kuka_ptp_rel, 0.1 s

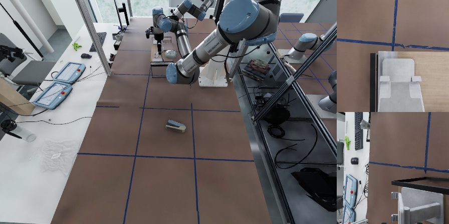R joints 31 -93 133 -70 71 152, 471 -334 273, 70 5 -72, -71 -6 -70, 44. L joints -37 -155 -87 -69 -115 -68, 486 -26 248, 0 1 -100, 7 -100 -1, 88. Camera 371 1116 1007, 2 -56 -83, -100 -4 0

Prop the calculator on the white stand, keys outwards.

R: PTP_REL {A1 -0.31, A2 -0.34, A3 0.77, A4 -0.49, A5 -0.27, A6 0.16}
R: GRIP(43.8)
L: PTP_REL {A1 -0.24, A2 -0.33, A3 -0.30, A4 0.71, A5 -0.15, A6 0.20}
